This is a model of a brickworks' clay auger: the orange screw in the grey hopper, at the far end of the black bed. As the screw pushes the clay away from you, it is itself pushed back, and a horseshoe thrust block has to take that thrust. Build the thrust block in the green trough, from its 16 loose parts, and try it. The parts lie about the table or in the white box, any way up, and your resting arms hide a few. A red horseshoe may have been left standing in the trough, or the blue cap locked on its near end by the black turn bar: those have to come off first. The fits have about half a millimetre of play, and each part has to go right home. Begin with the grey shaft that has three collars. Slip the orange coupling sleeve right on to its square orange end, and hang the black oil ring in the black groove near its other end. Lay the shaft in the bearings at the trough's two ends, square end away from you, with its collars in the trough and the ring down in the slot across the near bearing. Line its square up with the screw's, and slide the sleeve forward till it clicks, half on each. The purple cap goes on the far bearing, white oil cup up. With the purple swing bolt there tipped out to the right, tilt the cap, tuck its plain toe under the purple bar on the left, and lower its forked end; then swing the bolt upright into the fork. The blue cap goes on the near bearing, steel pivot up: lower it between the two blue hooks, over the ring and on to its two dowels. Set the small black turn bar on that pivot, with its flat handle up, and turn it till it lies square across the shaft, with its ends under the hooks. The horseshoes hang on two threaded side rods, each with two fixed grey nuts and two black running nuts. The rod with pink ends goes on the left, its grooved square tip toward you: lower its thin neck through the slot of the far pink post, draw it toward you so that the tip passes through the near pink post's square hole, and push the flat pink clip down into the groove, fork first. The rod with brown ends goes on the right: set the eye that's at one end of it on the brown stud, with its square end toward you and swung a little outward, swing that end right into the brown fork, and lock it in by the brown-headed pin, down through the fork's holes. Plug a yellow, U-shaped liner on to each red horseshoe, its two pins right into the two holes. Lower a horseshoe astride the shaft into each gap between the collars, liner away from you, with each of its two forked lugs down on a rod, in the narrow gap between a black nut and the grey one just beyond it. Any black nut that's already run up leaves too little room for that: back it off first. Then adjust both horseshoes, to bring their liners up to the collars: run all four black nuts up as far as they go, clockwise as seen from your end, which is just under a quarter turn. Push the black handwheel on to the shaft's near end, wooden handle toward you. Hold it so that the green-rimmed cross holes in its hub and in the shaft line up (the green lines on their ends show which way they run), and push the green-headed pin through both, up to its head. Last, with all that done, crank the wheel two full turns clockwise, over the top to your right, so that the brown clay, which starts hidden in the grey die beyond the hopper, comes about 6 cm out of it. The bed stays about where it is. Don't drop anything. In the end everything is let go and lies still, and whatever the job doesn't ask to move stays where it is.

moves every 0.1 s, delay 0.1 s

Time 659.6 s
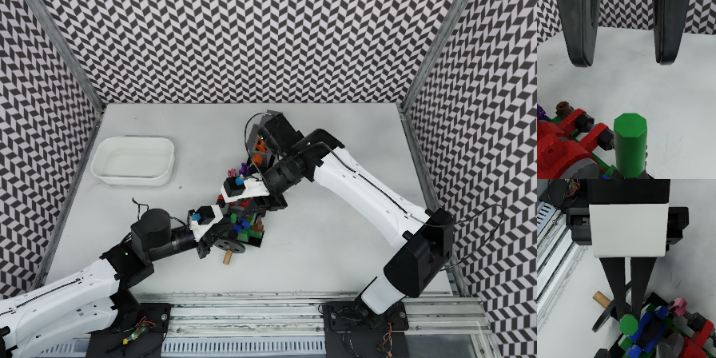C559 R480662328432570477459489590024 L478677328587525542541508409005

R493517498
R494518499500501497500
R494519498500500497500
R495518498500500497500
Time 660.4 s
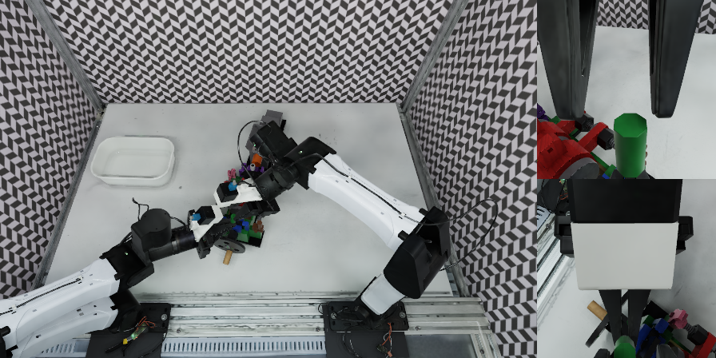C559 R477665328431569478460488591024 L478677328587525542541508409005

R499514500499501496500
R499514499499500496500
R499514499499500496500
R499514499499500496500
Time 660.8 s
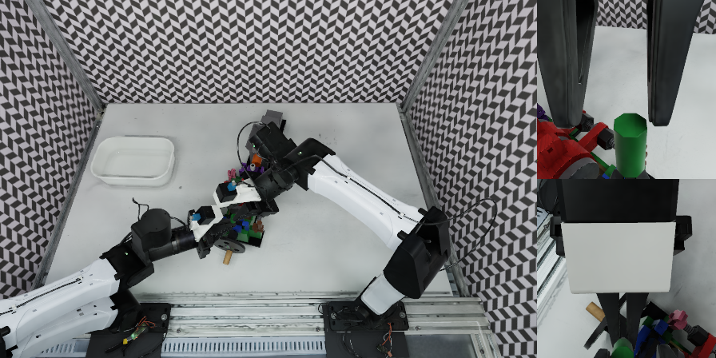C559 R477665328431569479460488591024 L478678328587525542541508409005

R499513499499500496500
R500512500499500497500
R500508500
R501503500
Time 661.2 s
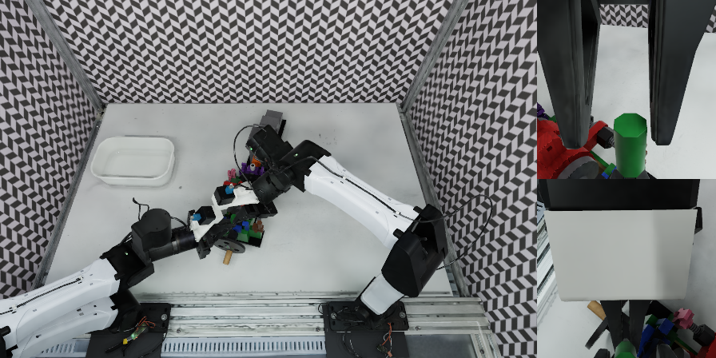C559 R477669327433571478459490591024 L478678328587526542541508409005

hold
R500498500
R500498500
hold
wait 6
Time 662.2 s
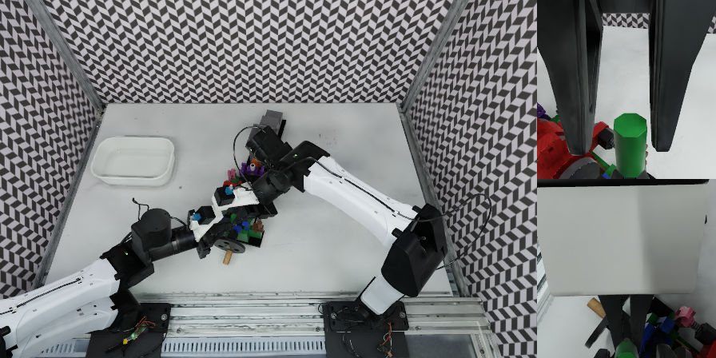C559 R477669327433571478459490591024 L478677328587525542541508409005

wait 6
R501499498
R501499497
R501499497
R501499497
R501499497
R501499497
R501499497
R500499498
hold
hold
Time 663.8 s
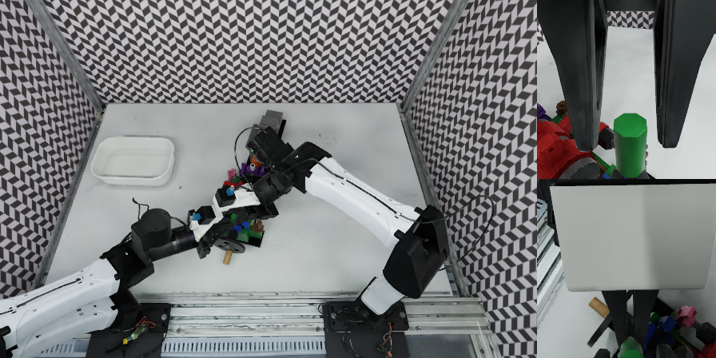C559 R477669327433571478459489591024 L478677328587525542541508409005

hold
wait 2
R500500500500500500476
R500500500500500500476
R500500500500500500489
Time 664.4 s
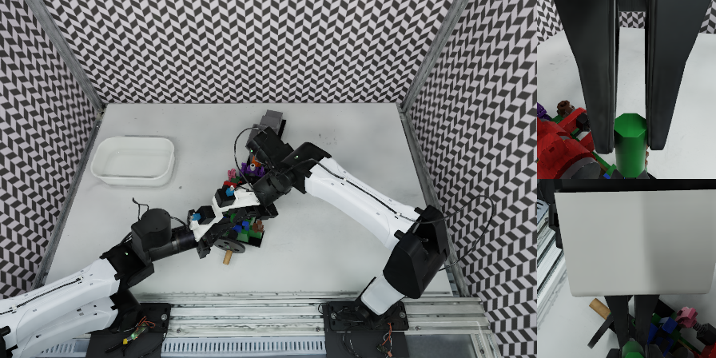C559 R477669327433571478459490591012 L478677328587525542542509409005

R500500500500500500489
R500500500500500500489
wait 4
L500500499500500499532
L500500499500500499532
L500501500500500500522
L500503500
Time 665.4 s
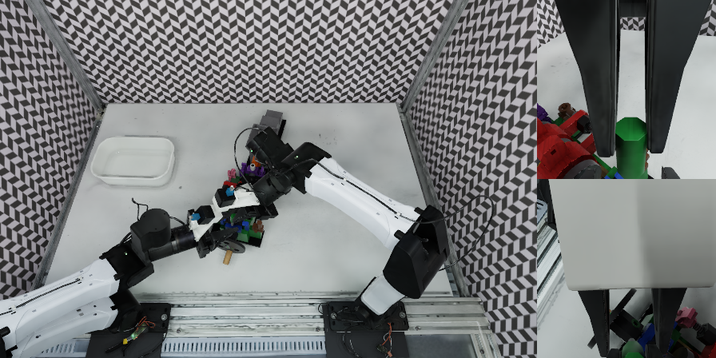C559 R477669327433571478459490591012 L478676329587524543542509410036

L500504500
L500504500
L499504500
L500504500
L500504499
L500504500
L499503500
L499503500
L499502499
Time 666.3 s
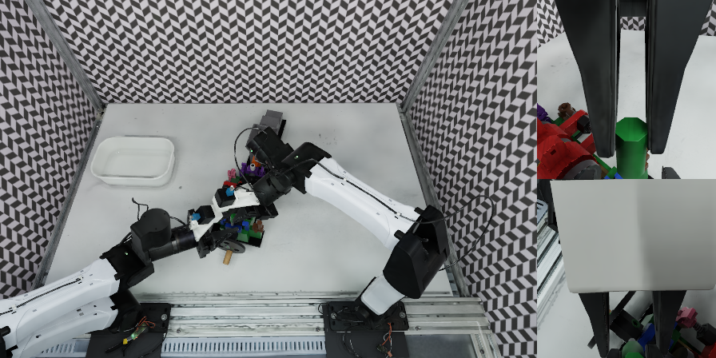C559 R477669327433571478459490591012 L478677329587524543542509410036

L500502499
L500502499
L499502500
L499502500
L499502500
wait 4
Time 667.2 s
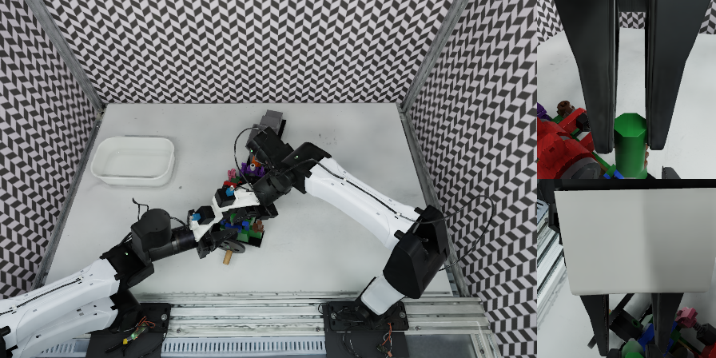C559 R477669327433571478459490591012 L478678328587525542542509409036

hold
R500489502501505500490 L490498494
R499479503502509500490 L481496489499501500500
R498476504502512499490 L474488486498498499500
R497476506502514499490 L473485486496495499500
R497481508501516498490 L479494481490491500500
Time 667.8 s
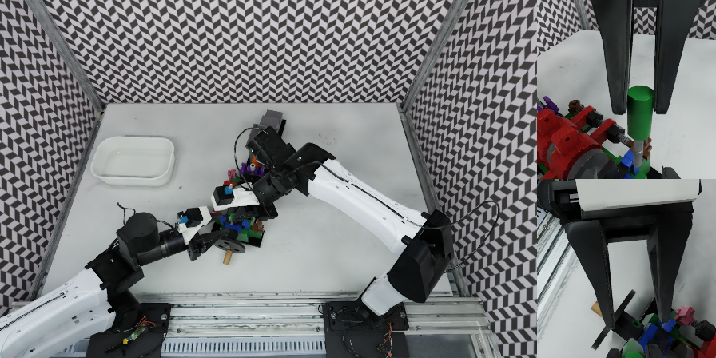C559 R476664326432571484468491594012 L470672324586521546545509411036

R498487509500517497490 L484500479485486501500
R498492509499517497490 L489505481483483501500
R498495509499517497490 L488506489483478501500
R497497510500517497490 L486514499484473502500
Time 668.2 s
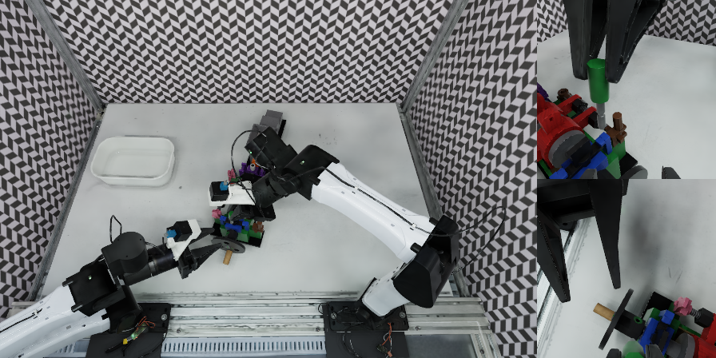C559 R476663326433574491481495598012 L469674314583528549551497414036

R497500510501517497490 L487516503485471503500
R497504510501517498490 L488514503486468501500
R498506510501517498490 L488514503486467500500
R497508511501518498490 L488512502488466497500
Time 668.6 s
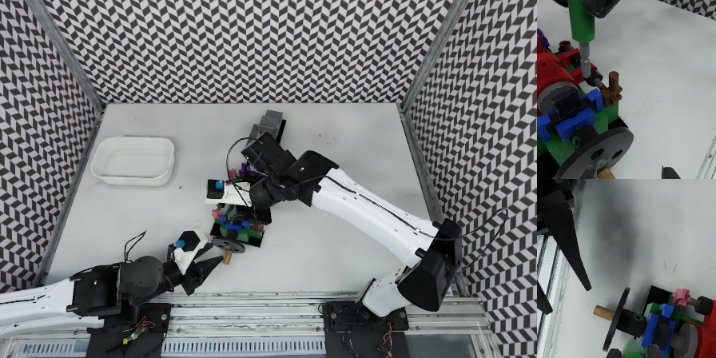C559 R476665326435576498494498600012 L469683309570542558567490426036

R496508512501518498490 L487511503489466495500
R496511513501518499490 L488514503490467494500
R496514513502518499490 L490516501490469493500
R496517513502516499490 L491520502491471492500
